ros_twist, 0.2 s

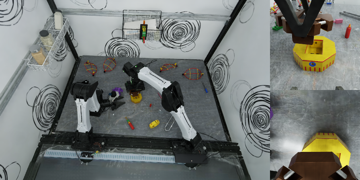R 345 43 92, 5 9 -99, 26 -96 -7, 77. L 299 122 37, 35 -92 -18, -93 -36 1, 43. Camera -197 24 930, 55 1 -84, 4 -100 1

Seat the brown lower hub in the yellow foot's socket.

right_twist: {linear: {x: 0.003, y: 0.005, z: -0.001}, angular: {x: -0.01, y: -0.01, z: 0.01}}
right_gripper: {position: 0.036}
left_twist: {linear: {x: 0.000, y: 0.000, z: 0.000}, angular: {x: 0.00, y: 0.00, z: 0.00}}
left_gripper: {position: 0.044}
